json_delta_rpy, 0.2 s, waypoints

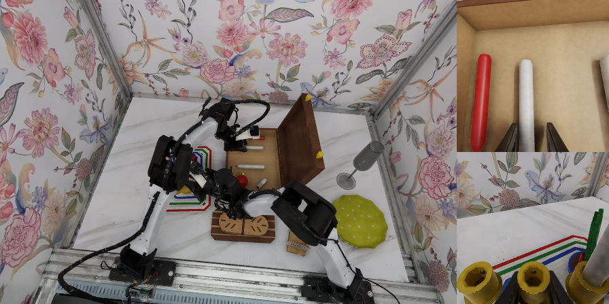R 295 214 97, 34 92 -19, 94 -34 0, 26. L 485 14 44, 9 -63 -77, -100 -5 -7, 29. Camera -101 41 899, 54 4 -84, 9 -100 2

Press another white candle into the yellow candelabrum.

{"right": {"position": {"x": -1.9, "y": -4.0, "z": -22.2}, "rotation": {"roll": -3.5, "pitch": 2.1, "yaw": -0.1}, "grip": 0.13}, "left": {"position": {"x": 4.0, "y": -8.0, "z": -6.1}, "rotation": {"roll": -0.7, "pitch": -0.6, "yaw": 0.5}, "grip": 0.32}}
